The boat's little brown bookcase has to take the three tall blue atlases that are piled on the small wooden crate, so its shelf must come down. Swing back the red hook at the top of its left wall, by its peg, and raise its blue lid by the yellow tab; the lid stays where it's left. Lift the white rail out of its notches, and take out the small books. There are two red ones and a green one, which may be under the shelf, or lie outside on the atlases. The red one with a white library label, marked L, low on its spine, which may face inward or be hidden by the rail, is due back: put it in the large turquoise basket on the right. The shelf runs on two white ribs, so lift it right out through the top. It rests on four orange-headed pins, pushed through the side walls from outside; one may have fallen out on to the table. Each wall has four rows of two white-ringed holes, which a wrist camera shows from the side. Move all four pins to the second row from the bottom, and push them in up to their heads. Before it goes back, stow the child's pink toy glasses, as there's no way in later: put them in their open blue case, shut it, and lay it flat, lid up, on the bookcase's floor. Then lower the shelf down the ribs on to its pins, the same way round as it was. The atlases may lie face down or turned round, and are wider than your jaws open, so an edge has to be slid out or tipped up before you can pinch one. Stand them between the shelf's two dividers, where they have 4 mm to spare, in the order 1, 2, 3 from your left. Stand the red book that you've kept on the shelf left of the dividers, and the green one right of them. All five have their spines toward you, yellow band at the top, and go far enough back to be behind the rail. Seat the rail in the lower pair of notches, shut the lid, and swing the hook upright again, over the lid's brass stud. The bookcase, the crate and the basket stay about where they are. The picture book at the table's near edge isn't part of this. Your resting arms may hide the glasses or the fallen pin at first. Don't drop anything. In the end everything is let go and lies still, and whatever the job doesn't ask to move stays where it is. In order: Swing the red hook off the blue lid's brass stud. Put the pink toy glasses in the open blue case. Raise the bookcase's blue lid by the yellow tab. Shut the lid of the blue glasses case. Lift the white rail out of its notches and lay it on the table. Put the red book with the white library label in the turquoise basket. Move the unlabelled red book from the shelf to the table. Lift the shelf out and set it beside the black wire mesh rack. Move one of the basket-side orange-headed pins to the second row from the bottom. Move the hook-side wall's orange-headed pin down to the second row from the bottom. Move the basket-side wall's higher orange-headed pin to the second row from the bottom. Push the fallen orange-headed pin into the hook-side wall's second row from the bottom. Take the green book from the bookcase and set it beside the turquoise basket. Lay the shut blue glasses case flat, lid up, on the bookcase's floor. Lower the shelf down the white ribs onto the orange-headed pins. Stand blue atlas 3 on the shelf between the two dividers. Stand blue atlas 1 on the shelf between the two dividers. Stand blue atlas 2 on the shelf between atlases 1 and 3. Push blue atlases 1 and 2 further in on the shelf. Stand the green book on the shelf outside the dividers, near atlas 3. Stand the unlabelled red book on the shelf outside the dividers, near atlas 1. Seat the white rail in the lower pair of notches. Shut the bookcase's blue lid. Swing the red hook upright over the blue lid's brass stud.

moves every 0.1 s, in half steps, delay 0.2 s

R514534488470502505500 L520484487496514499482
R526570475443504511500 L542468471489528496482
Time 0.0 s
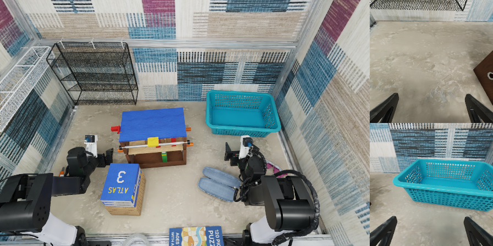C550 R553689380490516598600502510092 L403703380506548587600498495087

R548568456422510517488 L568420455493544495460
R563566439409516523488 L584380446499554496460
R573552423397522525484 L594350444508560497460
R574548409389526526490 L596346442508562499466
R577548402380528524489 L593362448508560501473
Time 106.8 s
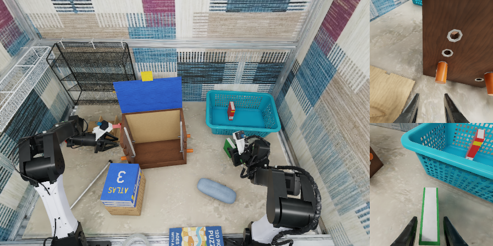C550 R550702381463550578591501542035 L417701391579555527540489409033

R505512384460486476508 L392478558473390533500
R475526356443468459526 L399478553481388531500
R457536335430456444522 L405472554491388532500
R449528326425446437532 L415468552499392531500
R450522320423440436521 L425466551507398529500
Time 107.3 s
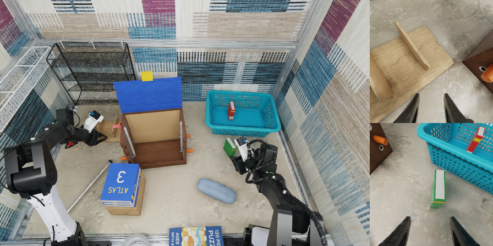C550 R550696364467565568585490551064 L399702398540578549587486453033

R462532330421440440513 L436476553512414524500
R468538341420440444500 L442486552513428520500
R474542377432450454500 L456490552514454514500
R475542407444458465500 L474500551514474510500
R491548433460476476500 L485496545513488508500
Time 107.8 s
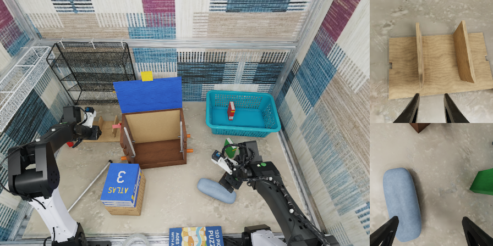C550 R537696340473592528553490584087 L390703404504583556600498497033

R502554451471488484500 L492482538515492506500
R510542464480496489500 L495468533517496505500
R511532468482498491500 L495464533517496505500
R508516476487498492500 L495466531515496506500
R507512481489498494500 L497468529515496506500
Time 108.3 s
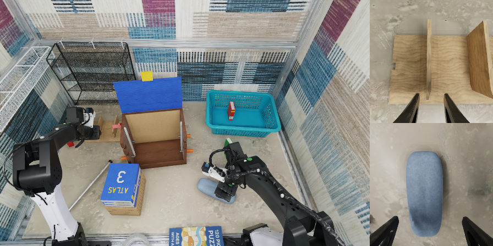C550 R535703334479597513544498590087 L389707406501583555600498500033

R507512479489498494500 L498472525513498506500
R507512479489498494500 L499482516509498505500
R507510479489498494500 L497486509507498503500
R507510481489498496500 L497490505
R505506483491500497500 L498492500
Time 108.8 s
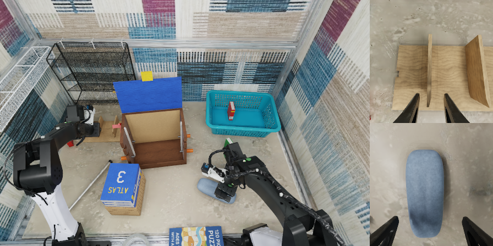C550 R535704333480597511543498590087 L388704410498580560600501502033

R504504489 L500494498
R503502493 L502496498
L502496498
L502496498
L502496498
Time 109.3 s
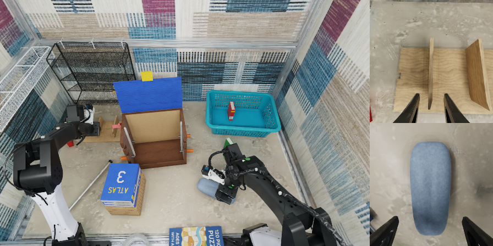C550 R536705331481598508543501590087 L388703410498579561600501502033

L502496498
L502498498
L502498498
L502496498
L502498498
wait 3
L499504496
L499504496
